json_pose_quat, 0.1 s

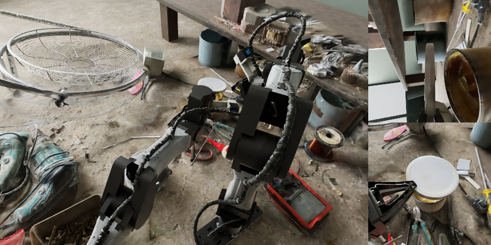R 274 -472 213, 80 1 -59, 1 -100 0, 20. L 362 -434 148, 60 -78 -20, -11 16 -98, 8. Camera -117 3 702, 55 -38 -74, -57 -82 0
{"right": {"position": [0.274, -0.472, 0.213], "rotation": [0.002, -0.893, -0.002, -0.451], "gripper": 0.020}, "left": {"position": [0.362, -0.434, 0.148], "rotation": [0.208, -0.246, 0.733, -0.599], "gripper": 0.008}}

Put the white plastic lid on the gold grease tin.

{"left": {"position": [0.364, -0.433, 0.140], "rotation": [0.206, -0.253, 0.734, -0.596], "gripper": 0.002}}
